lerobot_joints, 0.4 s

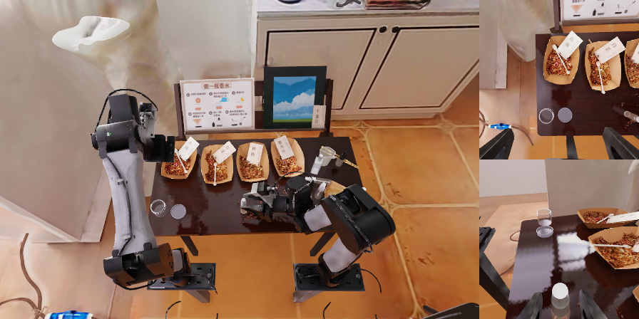R joints 26 92 15 55 -52 -18, 217 26 83, 18 96 -23, 98 -18 -1, 38. L joints 13 76 98 -83 6 12, 276 281 297, 47 2 -88, 1 -100 -2, 92. Camera -154 30 940, 53 2 -85, 1 -100 -2
{"right_j1.pos": 25.5, "right_j2.pos": 92.3, "right_j3.pos": 14.9, "right_j4.pos": 55.2, "right_j5.pos": -51.9, "right_j6.pos": -18.4, "right_grip.pos": 41, "left_j1.pos": 13.2, "left_j2.pos": 76.2, "left_j3.pos": 97.7, "left_j4.pos": -83.3, "left_j5.pos": 5.8, "left_j6.pos": 11.6, "left_grip.pos": 100}

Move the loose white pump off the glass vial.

{"right_j1.pos": 25.6, "right_j2.pos": 95.3, "right_j3.pos": 14.9, "right_j4.pos": 58.4, "right_j5.pos": -52.3, "right_j6.pos": -18.6, "right_grip.pos": 38, "left_j1.pos": 13.2, "left_j2.pos": 76.2, "left_j3.pos": 97.7, "left_j4.pos": -83.3, "left_j5.pos": 5.8, "left_j6.pos": 11.6, "left_grip.pos": 100}
